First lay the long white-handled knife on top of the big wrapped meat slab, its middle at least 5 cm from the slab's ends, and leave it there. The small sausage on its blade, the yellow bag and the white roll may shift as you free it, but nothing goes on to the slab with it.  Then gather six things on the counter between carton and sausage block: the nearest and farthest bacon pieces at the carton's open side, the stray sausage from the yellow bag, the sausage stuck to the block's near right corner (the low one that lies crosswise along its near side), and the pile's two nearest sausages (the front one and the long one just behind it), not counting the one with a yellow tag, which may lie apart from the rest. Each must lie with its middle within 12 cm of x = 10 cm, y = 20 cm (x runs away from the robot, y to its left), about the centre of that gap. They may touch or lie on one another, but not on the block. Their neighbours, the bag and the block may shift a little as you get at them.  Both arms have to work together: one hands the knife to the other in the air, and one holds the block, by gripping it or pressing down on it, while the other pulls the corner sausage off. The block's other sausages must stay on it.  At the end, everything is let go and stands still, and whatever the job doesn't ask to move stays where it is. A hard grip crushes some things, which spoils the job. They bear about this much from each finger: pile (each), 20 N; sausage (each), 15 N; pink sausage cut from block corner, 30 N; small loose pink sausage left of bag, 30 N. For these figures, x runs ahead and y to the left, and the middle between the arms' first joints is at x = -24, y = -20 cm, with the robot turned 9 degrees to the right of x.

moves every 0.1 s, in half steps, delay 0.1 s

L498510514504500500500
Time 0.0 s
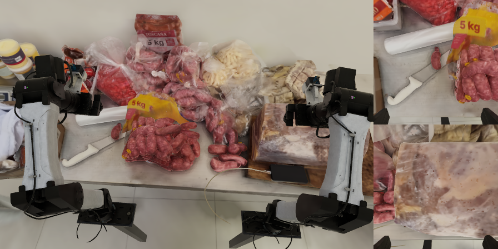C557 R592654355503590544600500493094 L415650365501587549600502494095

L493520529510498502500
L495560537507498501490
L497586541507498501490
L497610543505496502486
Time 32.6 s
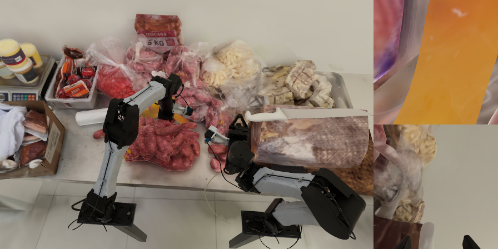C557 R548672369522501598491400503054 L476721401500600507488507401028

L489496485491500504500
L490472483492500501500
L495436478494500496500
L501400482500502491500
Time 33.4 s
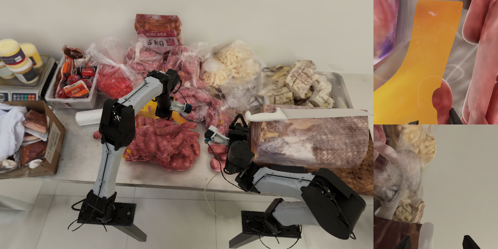C557 R548672369522501598491400503054 L475706397506600505488506401028

L502408505515500480500
L505444502509500487500
L505458502507500490500
L505460502507502490500
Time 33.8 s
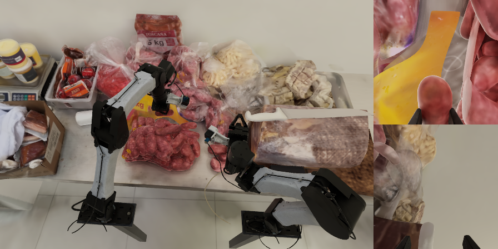C557 R548672369522501598491400503054 L475700397511599508488510401028

L506458504507500492500
L504458505509500491500
L505460506509500491500
L503464507508500494500
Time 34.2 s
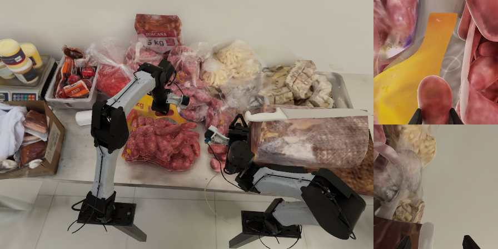C557 R548672369522501598491400503054 L475698396513599509488510401028

L503476507506500495500
L502492504
L500504500
L499508498
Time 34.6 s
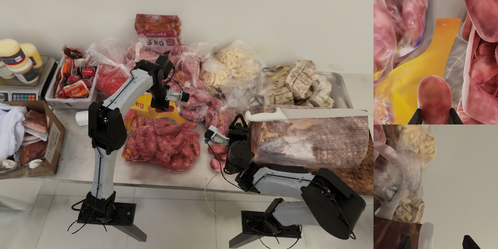C557 R548672369522501598491400503054 L476694397515598512489514402028

L498508496
L498508496
L498508496
L499506498
L500504500
hold
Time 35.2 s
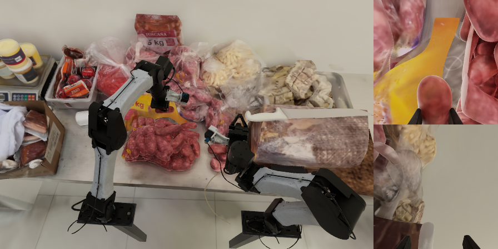C557 R548672369522501598491400503054 L475695397515598511488513402028

hold
R498528496483500501500 L490492492496494502500
R494558492468502501500 L480482485493490503500
R485554481457500513495 L463456482495482502500
R476548471451500522495 L451432483500474500500
R475536463448500530495 L428426467503466501500
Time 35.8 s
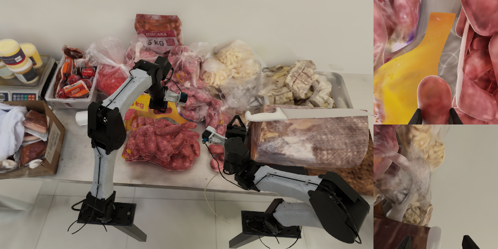C557 R543673367518517597503401517050 L470691395513599510495510401028

R473536460442500533495 L409434449503462501500
R474548457437500531495 L388464423495460504500
R472554453434498530495 L378492415490458507500
R470560452434498528495 L375508418489458509500
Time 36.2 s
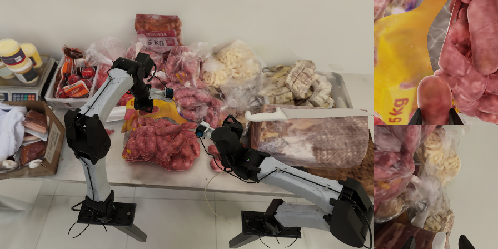C557 R536670364509537592521409535044 L455684384512599510512509401028

R469562450431496527495 L379510421491460509500
R465556452432496529495 L379508427495462509500
R462548454434496530495 L379506432495462509500
R457544463437496531495 L375512438495462509500
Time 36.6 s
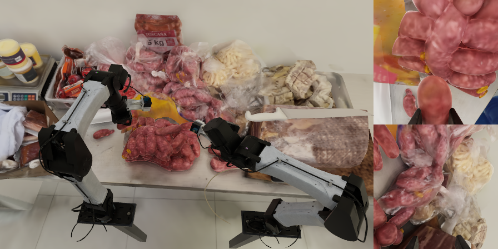C557 R526672359494563577537430561036 L433685369508599508535505407028

R453546469438496528495 L373522443493464510500
R447550480442496526495 L370532445491466509500
R439552486444496526495 L370536449491468509500
R434552490444494526495 L369538452493470510500
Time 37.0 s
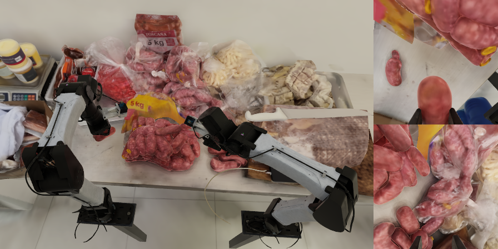C557 R518674359482576562544450575030 L414688360505600506554502416028

R431548494444494527495 L369538452493472510500
R430544496446496527495 L367538457494472511500
R430542496446496527495 L363538463496472511500
R434540499450496525495 L383560474496478511500
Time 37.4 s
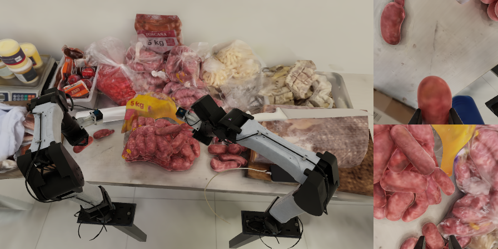C557 R504678361466584542548477585023 L390694351500600506572505431028

R442540502453496523495 L404586482495484509500
R458536499461498515495 L446614487491494504500
R471532498467498510495 L471622493492498501500
R488528492477498504495 L486608498494502501500
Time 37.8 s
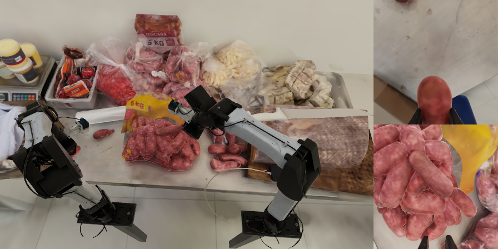C557 R496680364458585530549493587017 L383708348500600503576502435028

R500526489482498499495 L490592498494502501500
R508526490486500498495 L489562500
R509524491487500495495 L491544500
R510526493489500494495 L491528500495500502519
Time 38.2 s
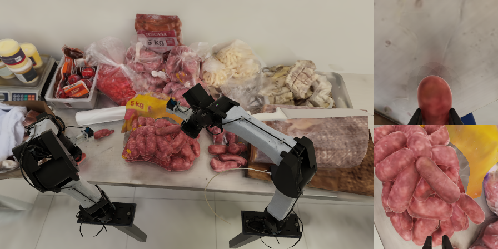C557 R495680363455585528548497587009 L383718348500600503576502434028

R510526493489500494495 L492520497494500501519
R509524496491500495495 L495518494491500500511
R506518495494500496500 L498518490491500500500
R505510496 L498516490490500498500
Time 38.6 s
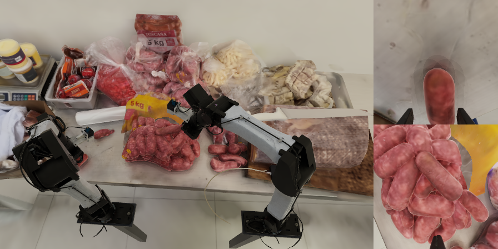C557 R496683363457587524549500587000 L382718349499600504575503435046

R503506497 L500516489490500498500
R501506497499500498508 L500514489491500500500
R501504497 L499506492
R502504499 L500502496
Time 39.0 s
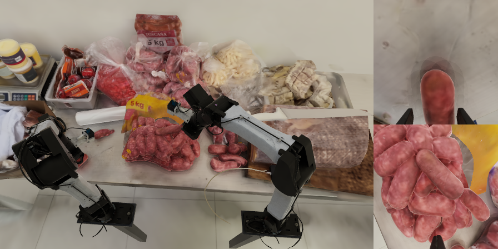C557 R496683362457587524549500587000 L382720348499600501575501434046

R502504499
R502504499
R502504499
R502504499
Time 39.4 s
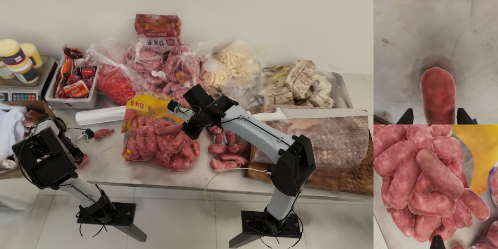C557 R496683362457587524549500587000 L382720347499600500575501434046

hold
hold
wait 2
R499500503 L508484490496498495500
R496500502 L515468480492498493500
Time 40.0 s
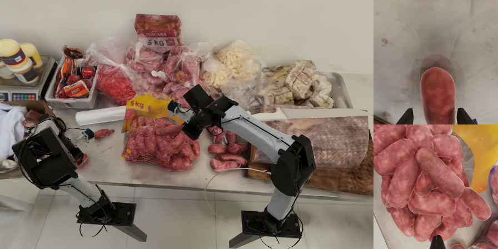C557 R497683362457587524549500587000 L383720346500600498576499434046

R490502502 L518432487496500495500
R486504502 L514396502505500502500
R479502503 L542378501516504510500
R474498501 L576382490520508515500
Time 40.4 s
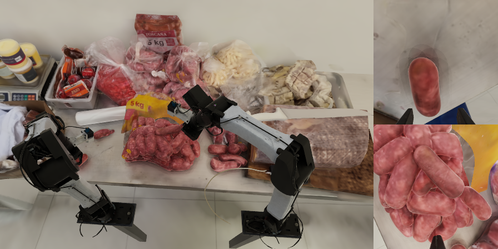C557 R496686362459589523549501587000 L386708346498600501574502433046

R470494501 L615400472520512515500
R467488504504500505500 L629418459520510515500
R466482507505500506500 L630438457521506517500
R465480509506500508500 L626448463524502520500
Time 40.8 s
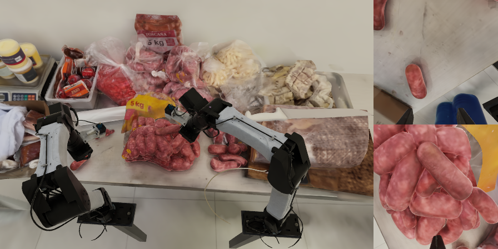C557 R494688361460589521549501587000 L408694342490598515563518424046

R464482508508502507500 L628464466528502518500
R460484509508502507500 L629478470530500517500
R443488510508502507500 L632486471532502516500
R428492511508502507500 L632486477535502515500
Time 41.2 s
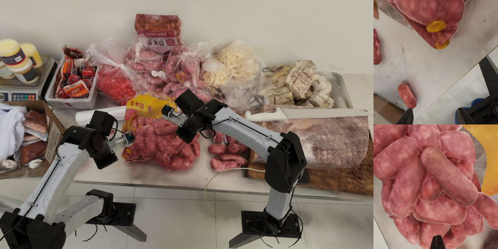C557 R490689361461589522550501587000 L432691336487596526545529416046

R406500510506502508500 L636484485540502511500
R390506508506500508500 L642480493543502507500
R383510509506500508500 L656478504552504498500
R384512511509500509500 L667480510557506490500
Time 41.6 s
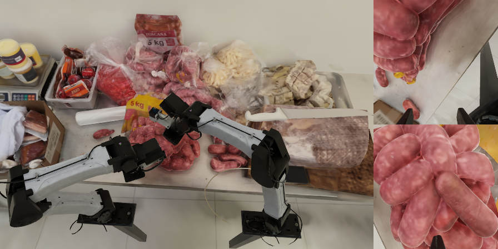C557 R476693361460589521549501587000 L455693329481590540525543413046

R407516509509500509500 L659508512564510486500
R429518508507502510500 L650534511568516485500
R458516508506502508500 L629560508566520490500
R469510510506502508500 L614576505566522494500
